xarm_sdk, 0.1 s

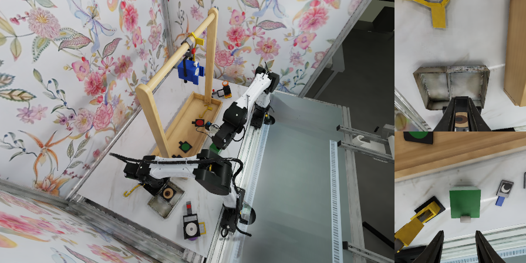R 152 56 116, 16 -3 -99, -25 -97 -1, 46. L 342 363 84, 0 -2 -100, -23 -97 2, 18. Camera 92 508 883, 22 -52 -83, -92 -38 -1
right.set_servo_cartesian([151.8, 56.5, 116.2, -179.5, -9.6, -14.5])
right.set_gripper_position(419)
left.set_servo_cartesian([342.1, 363.0, 84.2, 178.7, -0.6, -13.4])
left.set_gripper_position(161)

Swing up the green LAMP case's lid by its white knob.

right.set_servo_cartesian([150.0, 52.7, 113.8, -181.0, -9.8, -14.3])
right.set_gripper_position(410)
left.set_servo_cartesian([340.1, 356.2, 74.6, 179.2, 1.9, -12.9])
left.set_gripper_position(103)
